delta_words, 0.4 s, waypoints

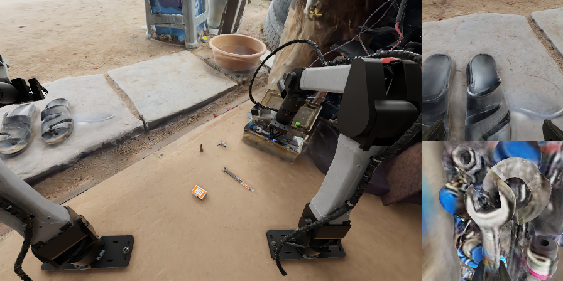R 267 493 466, -7 100 2, 50 2 87, 12. L -578 368 492, -23 59 77, 94 -7 34, 93. Camera 541, 4 75 66, 100 -5 0

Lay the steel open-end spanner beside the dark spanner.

R left 2 up 36 near 2 tipaway 1 tipright 1 close 5 L right 0 tipaway 0 open 1
